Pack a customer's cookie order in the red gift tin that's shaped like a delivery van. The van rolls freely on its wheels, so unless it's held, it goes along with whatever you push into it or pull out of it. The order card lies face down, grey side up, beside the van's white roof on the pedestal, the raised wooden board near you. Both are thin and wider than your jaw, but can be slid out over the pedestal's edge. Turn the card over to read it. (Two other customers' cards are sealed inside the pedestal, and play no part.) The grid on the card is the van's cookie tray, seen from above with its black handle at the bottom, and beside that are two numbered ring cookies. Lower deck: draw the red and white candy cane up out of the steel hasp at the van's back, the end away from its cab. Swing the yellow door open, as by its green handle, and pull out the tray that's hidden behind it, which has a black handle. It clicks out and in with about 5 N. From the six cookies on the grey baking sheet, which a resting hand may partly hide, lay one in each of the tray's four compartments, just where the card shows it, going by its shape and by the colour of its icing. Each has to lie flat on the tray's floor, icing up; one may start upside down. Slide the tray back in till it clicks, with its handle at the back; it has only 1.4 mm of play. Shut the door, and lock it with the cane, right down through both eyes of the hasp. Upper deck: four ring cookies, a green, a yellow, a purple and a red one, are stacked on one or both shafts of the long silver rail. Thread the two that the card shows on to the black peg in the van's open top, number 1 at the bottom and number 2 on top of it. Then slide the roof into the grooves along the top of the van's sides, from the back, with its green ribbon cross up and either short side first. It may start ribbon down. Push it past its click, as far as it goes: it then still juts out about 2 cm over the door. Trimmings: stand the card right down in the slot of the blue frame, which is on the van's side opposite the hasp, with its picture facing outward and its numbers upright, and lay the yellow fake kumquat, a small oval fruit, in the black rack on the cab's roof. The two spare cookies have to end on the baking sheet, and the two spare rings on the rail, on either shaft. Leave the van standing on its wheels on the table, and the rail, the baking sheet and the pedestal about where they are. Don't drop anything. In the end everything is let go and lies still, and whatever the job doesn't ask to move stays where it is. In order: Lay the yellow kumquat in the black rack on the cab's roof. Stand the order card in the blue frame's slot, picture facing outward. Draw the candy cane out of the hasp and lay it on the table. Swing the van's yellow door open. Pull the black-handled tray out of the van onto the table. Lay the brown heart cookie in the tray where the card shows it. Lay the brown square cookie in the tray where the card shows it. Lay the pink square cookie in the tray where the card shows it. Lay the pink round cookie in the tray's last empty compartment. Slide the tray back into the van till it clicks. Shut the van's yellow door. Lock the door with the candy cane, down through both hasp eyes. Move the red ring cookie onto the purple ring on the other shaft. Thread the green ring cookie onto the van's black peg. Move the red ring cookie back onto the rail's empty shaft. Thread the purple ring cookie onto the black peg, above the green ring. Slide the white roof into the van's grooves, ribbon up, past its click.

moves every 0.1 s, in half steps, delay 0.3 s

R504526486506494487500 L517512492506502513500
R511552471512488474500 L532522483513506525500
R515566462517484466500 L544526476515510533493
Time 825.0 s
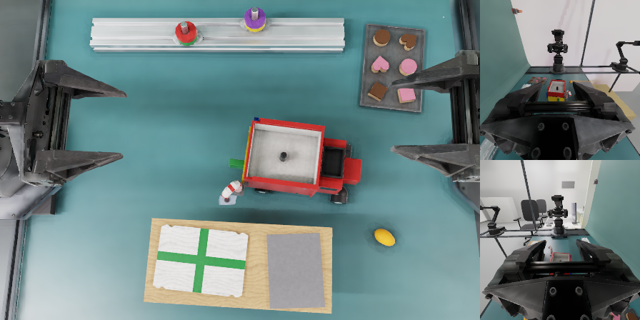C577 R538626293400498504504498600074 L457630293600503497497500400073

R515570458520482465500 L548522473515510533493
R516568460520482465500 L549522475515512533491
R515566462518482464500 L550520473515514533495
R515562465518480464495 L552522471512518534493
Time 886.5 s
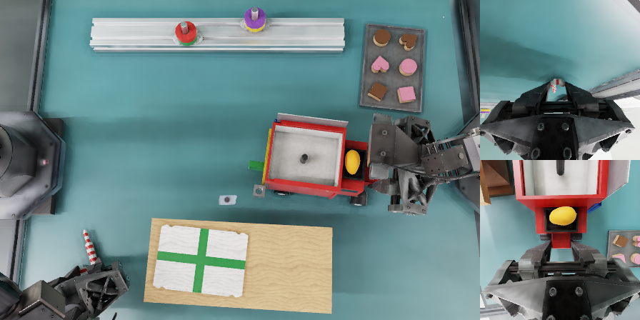C577 R548694288459591506514500599040 L423701249480587546407499462035

hold
hold
hold
hold
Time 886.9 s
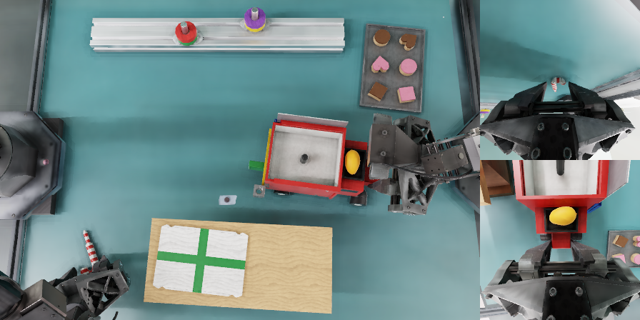C577 R548694288459591506514500599040 L424702249480587546407498462051

hold
L500472500
L502446501
L512420503495494497500
L524408503488488492500
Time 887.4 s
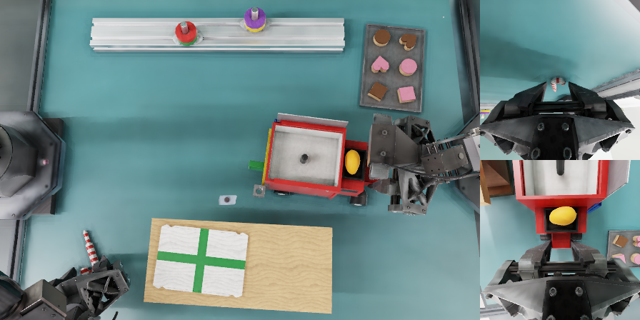C577 R548694288459591506514500599040 L423701250479586546407498462051

L542396512480478487500
L556386519475470484500
L565392527471466482495
L569400532471464482495
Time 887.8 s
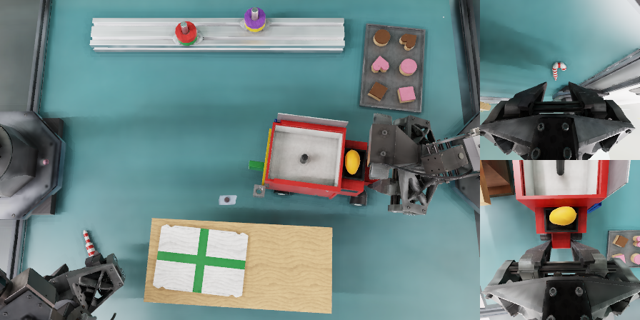C577 R548694288459591506514500599040 L424690252477587543409497459051

L572420532473466478495
L572436532475468479500
L557456522482478484500
L560468524483478482500
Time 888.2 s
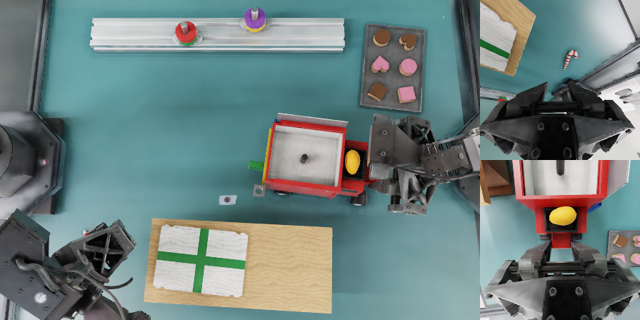C577 R548694288459591506514500599040 L436672259479595524420497440046

L570474528482476479500
L565476527484478480500
L569480532484478480495
L574482533483478478495
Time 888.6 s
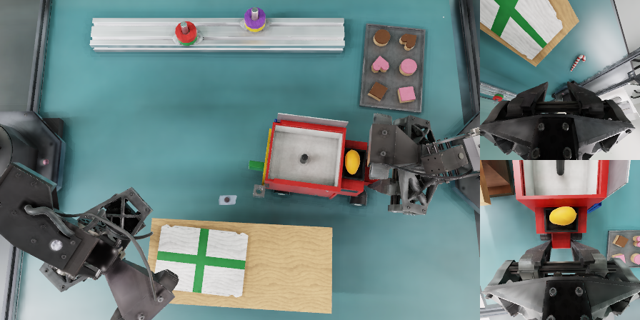C577 R548694288459591506514500599040 L444668264483598513428497430045

L576486534485478479500
L581488537488478478500
L582490538488480478500
L584490539489480476500
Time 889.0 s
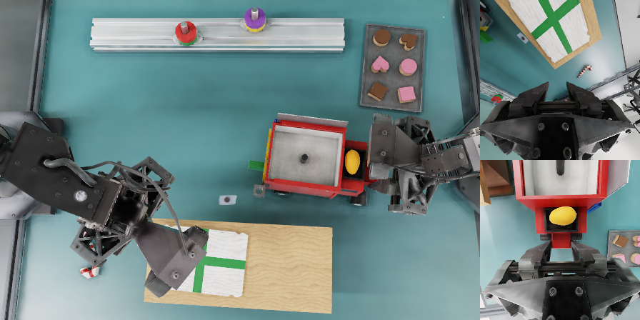C577 R548694288459591506514500599040 L454667270491600503438497421041

L563490528492486483500
L564496526493486481495
L572500529491484477495
L579502536491480473500
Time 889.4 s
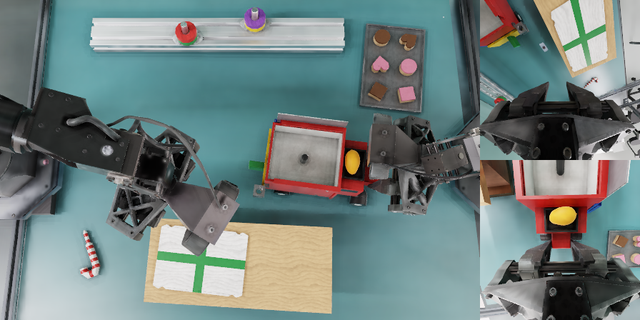C577 R548694288459591506514500599040 L466667278501600496448497414041

L579510541492476471500
L580520539492472469500
L562516525493478477500
L554526527493476477495
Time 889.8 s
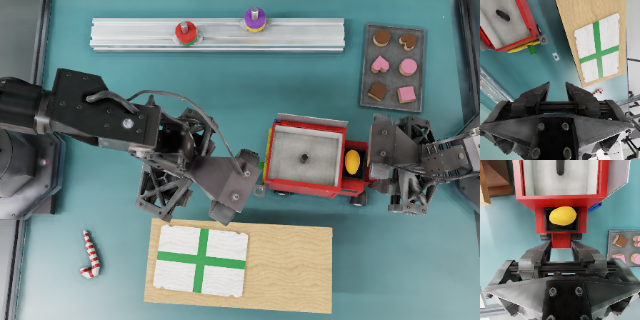C577 R548694288459591506514500599040 L475669283512599493457499410036

L549534524493476477495
L545528522495478478500
L537526516495484485500
L532526509496490488500
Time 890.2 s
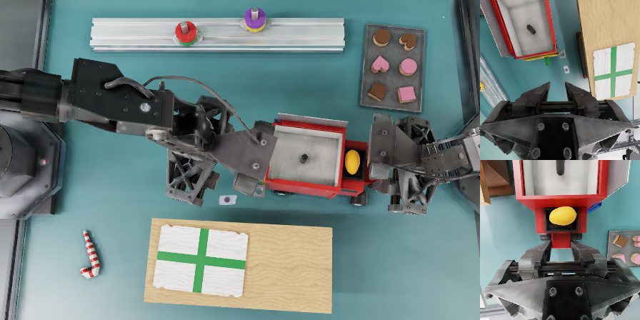C577 R548694288459591506514500599040 L485673289527596492469500405033

L529526507496492491500
L525520506498492492500
L521516504498494492500
L518510502499494494500
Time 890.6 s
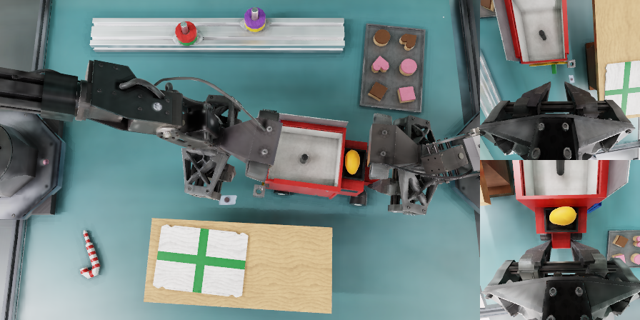C577 R548694288459591506514500599040 L490679291535593492477500403032

L517508504499494494500
L517508504499494494500
L518506505500496493500
L517506504499496494500
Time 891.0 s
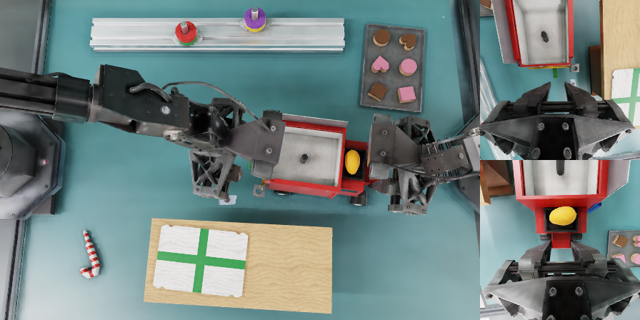C577 R548694288459591506514500599040 L493683292537593492480500402032

L513500501499496494500
L510496504
L510492504
L508494503
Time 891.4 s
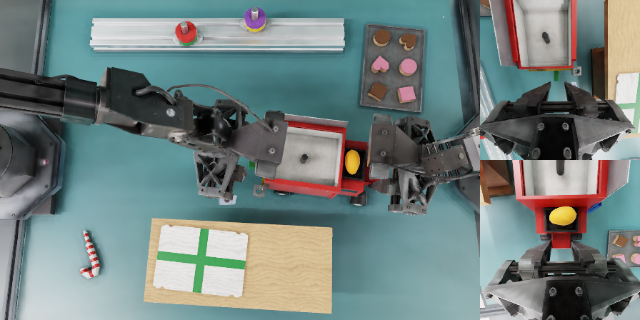C577 R548694288459591506514500599040 L494685292538592493481500402032

L509494501
L509494501
L507496500
L504496500
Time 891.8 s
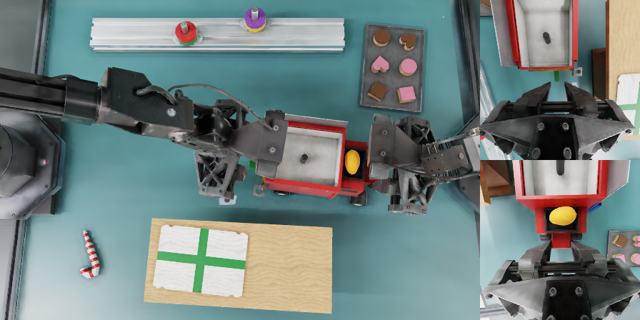C577 R548694288459591506514500599040 L494685292539592493482500402032

L504494500
L503496499
L504494500
L502496501
L502496501
L503496499
L503496499
L503496499
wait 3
L503508499
L507516500
L507520500
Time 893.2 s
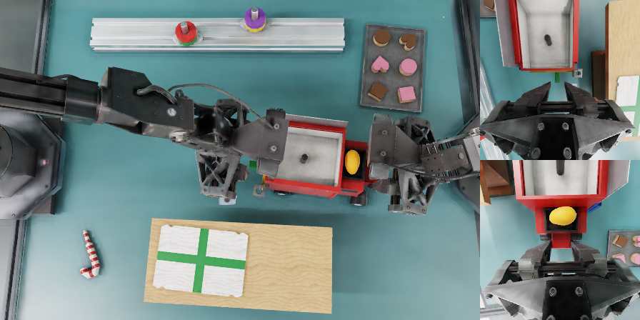C577 R548694288459591506514500599040 L495685292540591493483500401032

L506518499
L504518500
L506518499
L506522499
L506522499
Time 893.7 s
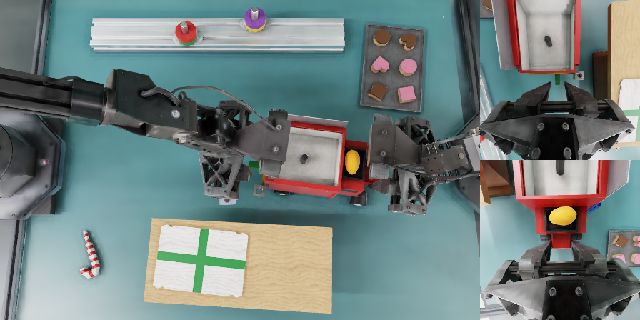C577 R548694288459591506514500599040 L497687292541591493483500401032

L503516499
L501512498
L499508497
L498508499
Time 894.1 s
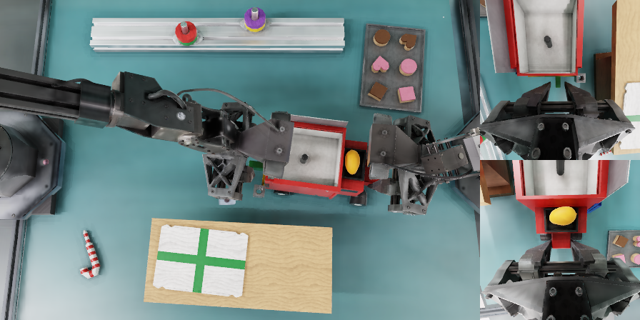C577 R548694288459591506514500599040 L498689293541591493484500401032

L498508499
L497508498
L498504499
hold
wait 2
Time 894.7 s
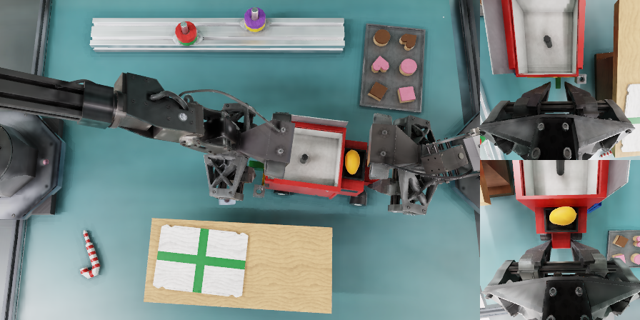C577 R548694288459591506514500599040 L498690293540591493484500401032

hold
L498502499500500500469
L500502500500500500469
L500502500500500500481
L499502502500500500489
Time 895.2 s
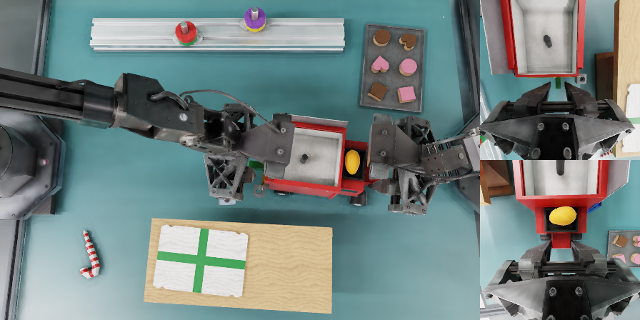C577 R548694288459591506514500599040 L498690293540591493483500401019

L497502501499500502489
L498502499500500500489
L491502504502516501490
L481504507501530503490
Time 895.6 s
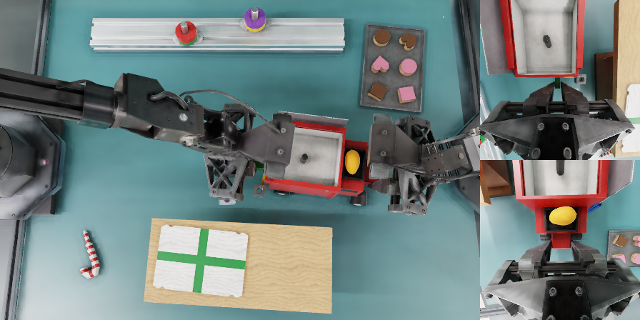C577 R548694288459591506514500599040 L498690292540591493483500401012

L476502508499540502490
L474504512499542502490
L473504513499542502490
L473504516499540502490
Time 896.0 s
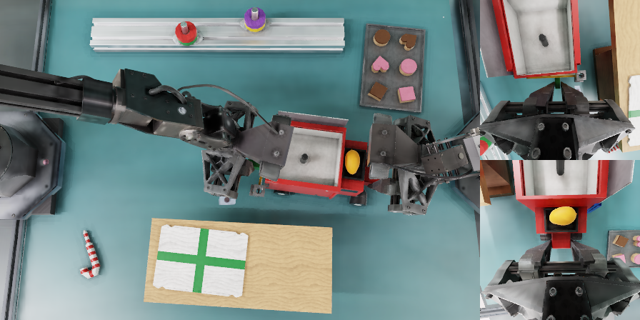C577 R548694288459591506514500599040 L497690293539591489472500404012

L477502518497540501490
L475504520496540502490
L477504521498540503490
L480504520498540503490
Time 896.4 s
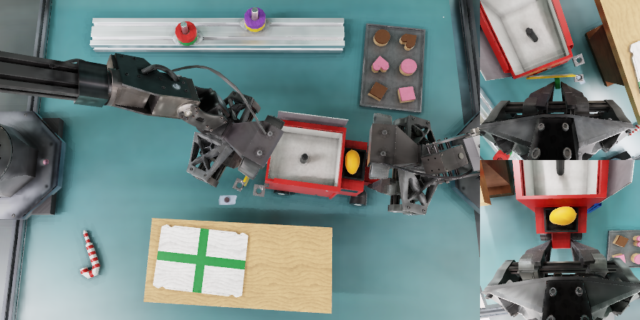C577 R548694288459591506514500599040 L493690296534591478445501417012

L486504515498524503515
L491504506496510502515
L496502500496500502512
L498498499
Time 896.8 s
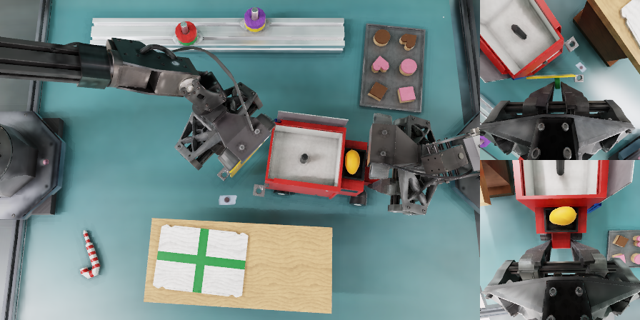C577 R548694288459591506514500599040 L490690299528592471426501432013

hold
hold
hold
hold
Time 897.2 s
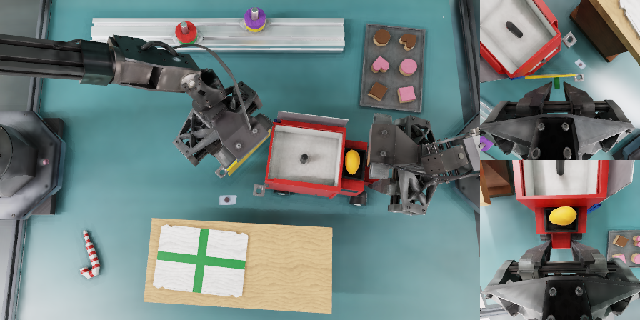C577 R548694288459591506514500599040 L490691299527592470426501433025

hold
L499476502
L502454501
L508444495503492499500
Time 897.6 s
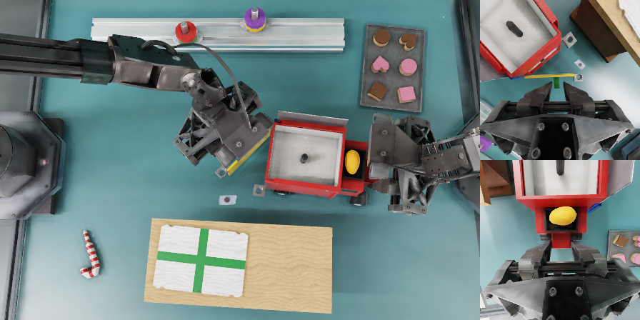C577 R548694288459591506514500599040 L490691299527591470426500433025

L517442492507482497500
L522456483507472497490
L526470474508470495490
L528478468508468495488
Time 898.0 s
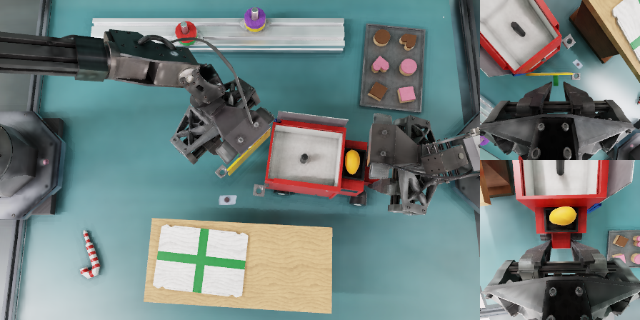C577 R548694288459591506514500599040 L489686300526592471432497427025

L528478468507466493493
L528478471504466490493
L528480471502466489500
L522492476502466489493
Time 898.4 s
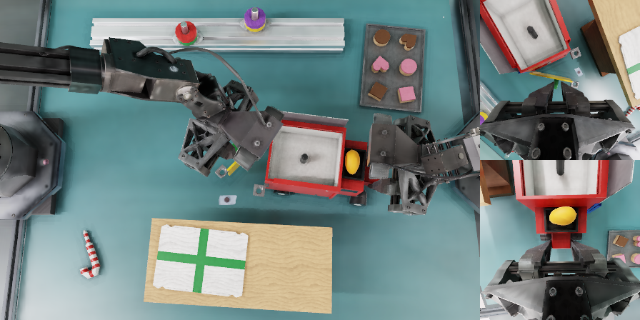C577 R548694288459591506514500599040 L491685297529593479448497415012

L518504479504468490500
L511518483503472492500
L506530487503476495500
L503526492504488498500
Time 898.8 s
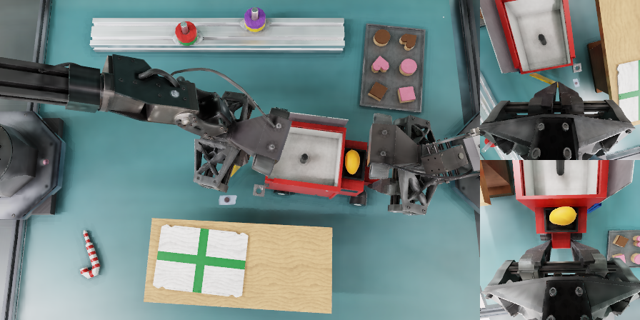C577 R548694288459591506514500599040 L495684293537592488473498404000

L501514491
L488506504501496498500
L475506517500488496500
L470500528502482494500
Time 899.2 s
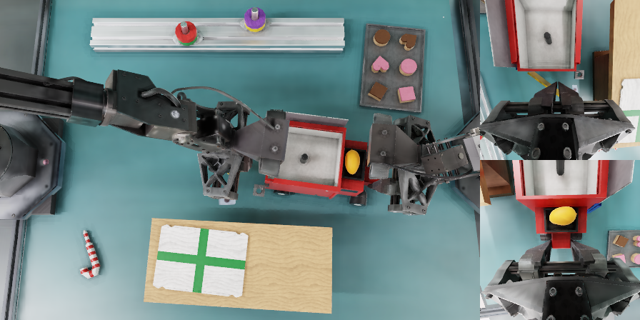C577 R548694288459591506514500599040 L496688292540591493485499401000

L472488537504478490500
L476486542504476490500
L479486544505474489500
L485486550503472488500
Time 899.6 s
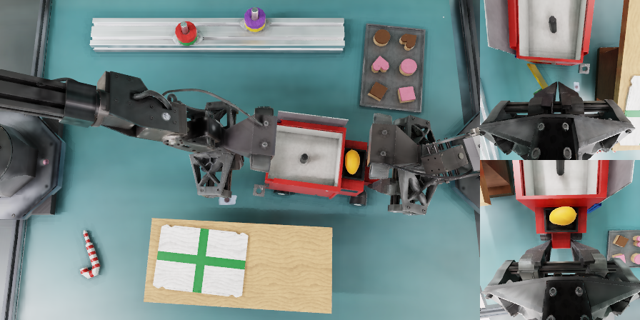C577 R548694288459591506514500599040 L490690296541591497495499400000

L489488550505472489500
L496488552505474489500
L501488550505474489500
L508490548506476490500
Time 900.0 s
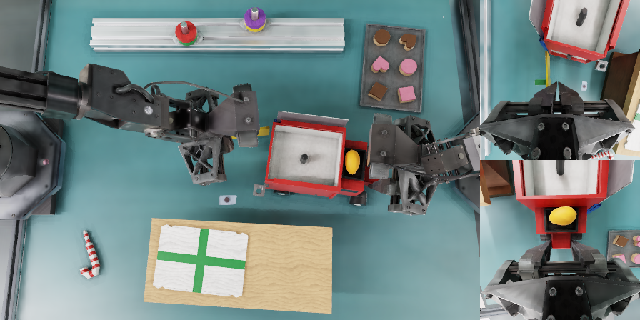C577 R548694288459591506514500599040 L487690303544589505514499401000

L511490542505478492500
L512490534507484493500
L512494522506492494500
L515494517505496496500
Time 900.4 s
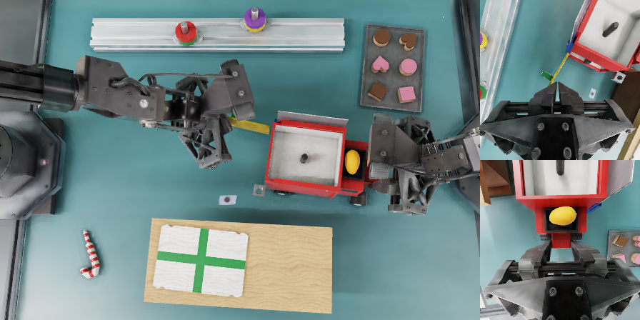C577 R548694288459591506514500599040 L486689311546587514531499405000

L516496515503494495500
L517494518503492495500
L517496518503492495500
L519496519503492495500
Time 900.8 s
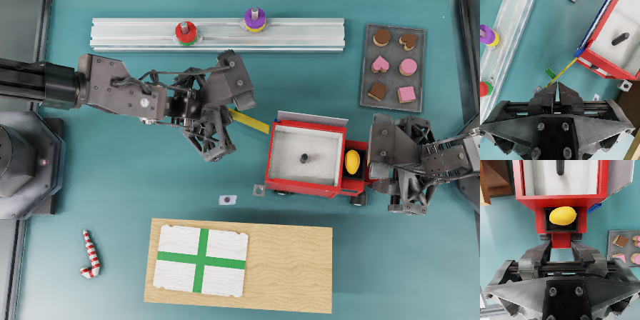C577 R548694288459591506514500599040 L487689314547586518537500407000

L517494518503494495500
L514494511
L510496506
L510496504
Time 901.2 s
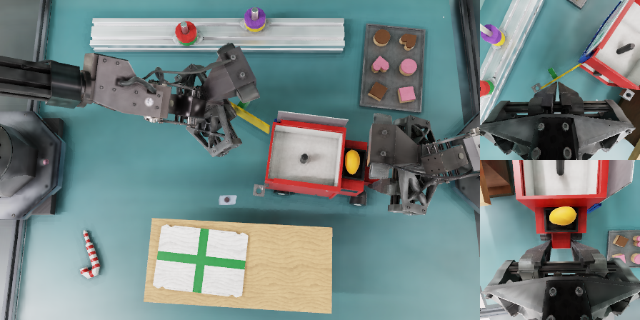C577 R548694288459591506514500599040 L489689317547585522543499410000

L510494504
L510494504
L510494504
L506496502
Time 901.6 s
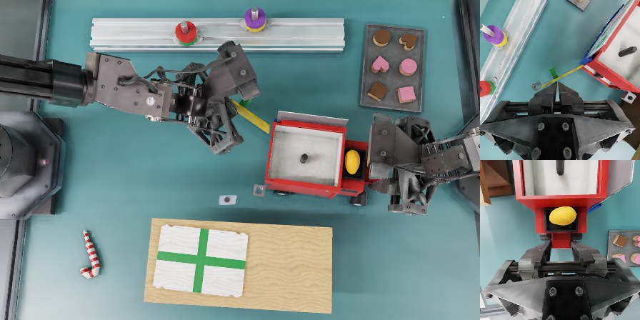C577 R548694288459591506514500599040 L489689317547585522543500410000

L504498500
hold
hold
hold
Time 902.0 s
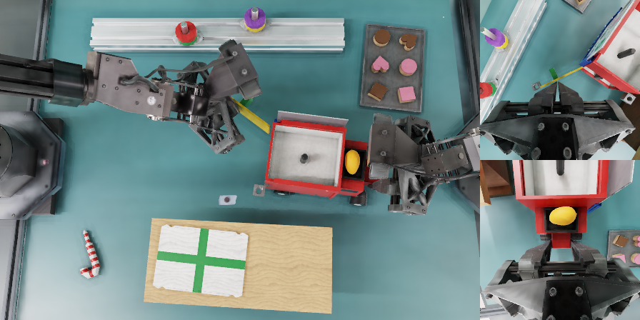C577 R548694288459591506514500599040 L490688318548585523543500410000

hold
L484488485499504497514
L466476471499508494506
L471480460500522486505
L486488455499532476500
L500502452499538471505
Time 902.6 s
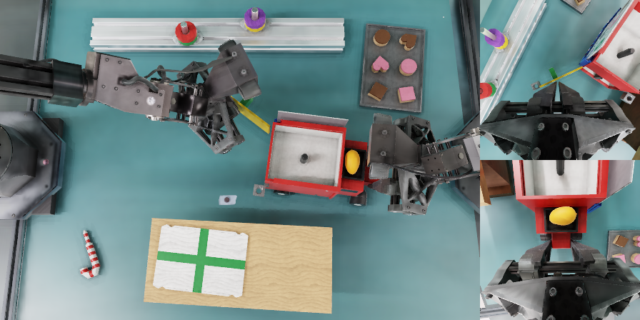C577 R548694288459591506514500599040 L488688317549584522542499409008

L505506456500538469505
L506508461502536471508
L506510464503534469506
L506518464503532469509
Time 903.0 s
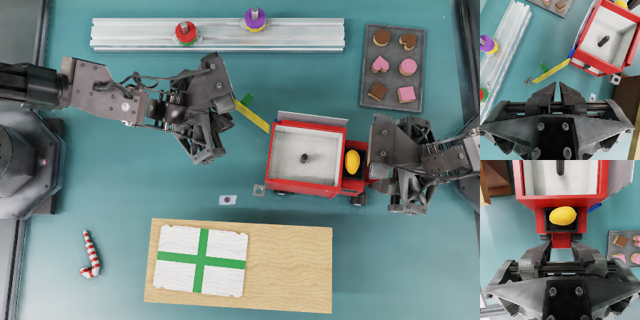C577 R548694288459591506514500599040 L488687310565575510523494403009

L505522463502530468506
L505522463504528467508
L505522463504526467506
L510516469504518474507
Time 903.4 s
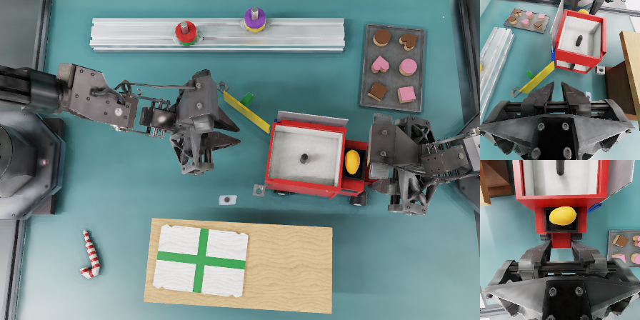C577 R548694288459591506514500599040 L491688304580560497500495400019

L513514480502510485505
L514512485501506491500
L514508485502506494500
L514504485502506494500
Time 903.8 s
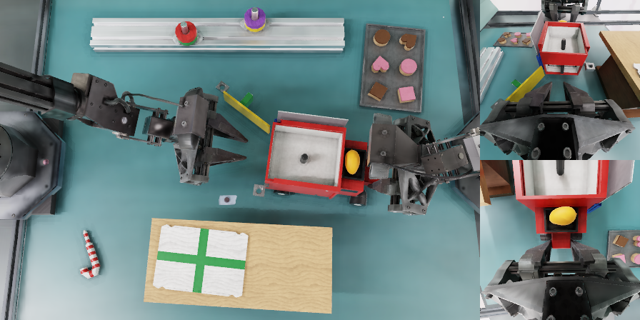C577 R548694288459591506514500599040 L494690299588546489488499401027

L514502483502504494500
L515502481502506494500
L513504480502506494500
L510502485502504497500
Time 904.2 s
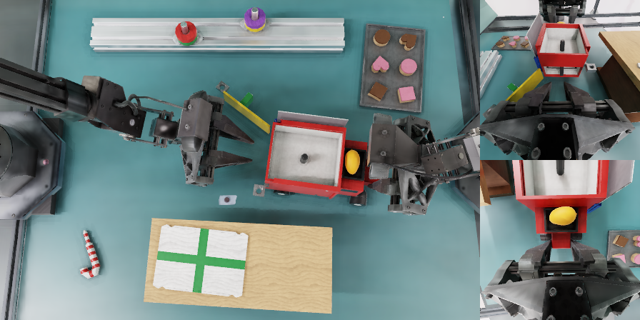C577 R548694288459591506514500599040 L497691299589543488486500401028

L501502487
L499500490
L498502489
L498502489
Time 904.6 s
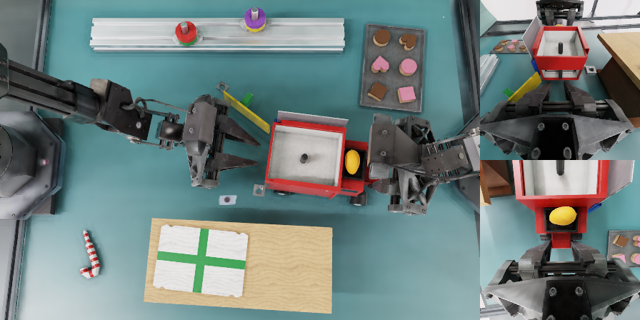C577 R548694288459591506514500599040 L499691298590541486485501401028

L496502491
L496502491
L496502495
L497502498
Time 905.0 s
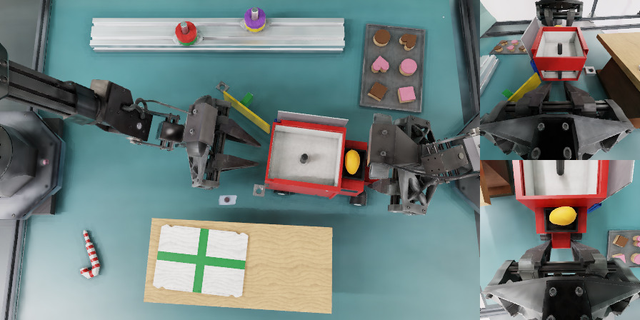C577 R548694288459591506514500599040 L500691297590541486484501401028

L497502498
L497502498
L496502500
hold
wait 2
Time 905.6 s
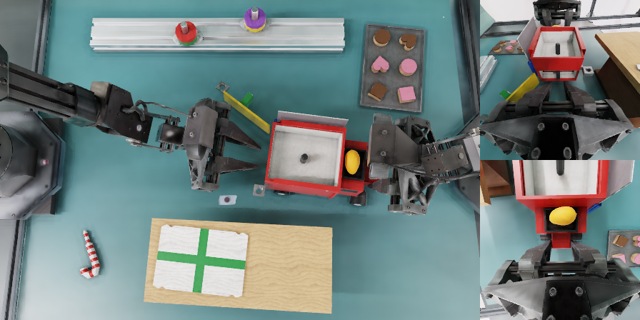C577 R548694288459591506514500599040 L499691296590541486484501401028

hold
L511498498
L523496498
L523498498
L524498496
L525500497
L527498496
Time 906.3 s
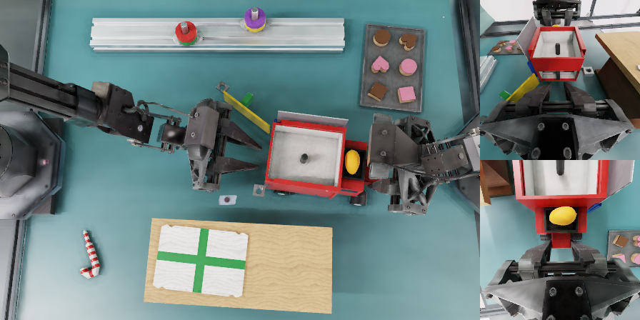C577 R548694288459591506514500599040 L500691296590541486484502401028

L520500498
L518500497
L520500498
L524498496
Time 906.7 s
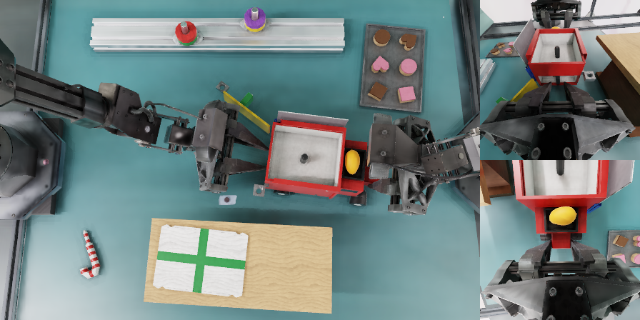C577 R548694288459591506514500599040 L503691296590541486483502401028

L524498496
L518498497
L510500499
L507498500
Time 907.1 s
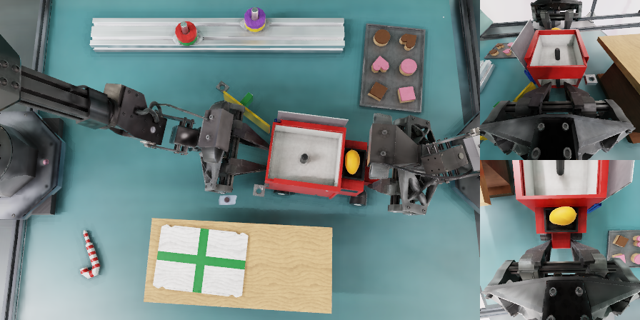C577 R548694288459591506514500599040 L506691295590541486483502401028

L507498500
L507498500
L506498499
hold
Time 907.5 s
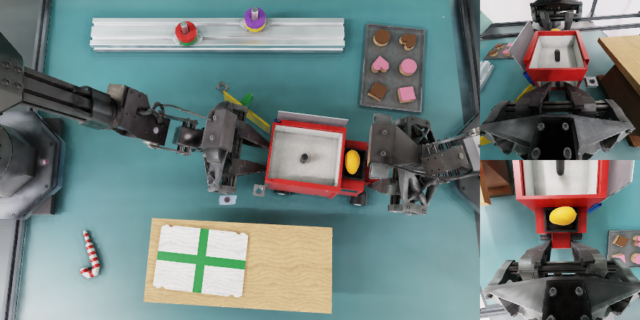C577 R548694288459591506514500599040 L507691295590541486484502401028

hold
hold
hold
L500500500500500500472
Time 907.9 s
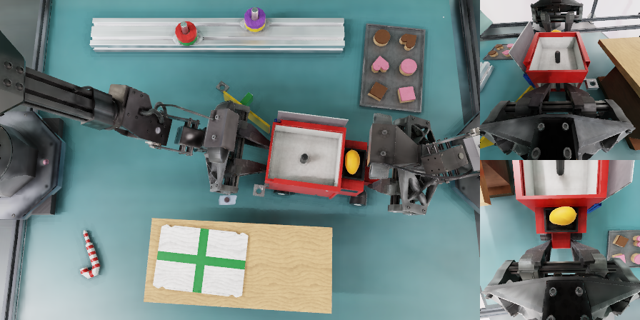C577 R548694288459591506514500599040 L507691295590541486484501401028

L500500500500500500472
L500500500500500500484
L500500500500500500491
L500500500500500500491
L500500500500500500492
